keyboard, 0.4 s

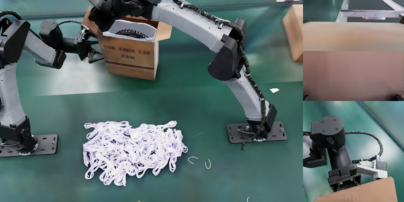R -194 543 548, -73 60 33, 41 0 91, 0. L -193 698 549, 99 0 -13, 1 -100 1, 85. Camera 809, -1 90 43, 100 2 0

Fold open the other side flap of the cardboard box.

R> r1
